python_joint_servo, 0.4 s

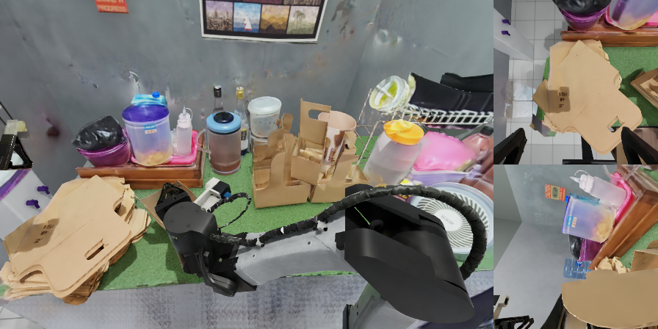R joints 67 97 48 44 43 83, 279 68 232, 91 42 -6, 2 -19 -98, 21. L joints 14 77 99 -84 5 12, 275 361 324, 49 2 -87, 1 -100 -2, 93. Camera -81 -61 629, 74 -8 -67, -8 -100 4
right.servo_j([1.178, 1.693, 0.846, 0.765, 0.748, 1.443])
right.gripper.move(0.021)
left.servo_j([0.238, 1.338, 1.732, -1.462, 0.094, 0.206])
left.gripper.move(0.093)

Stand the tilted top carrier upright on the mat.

right.servo_j([1.191, 1.706, 0.841, 0.754, 0.771, 1.443])
right.gripper.move(0.016)
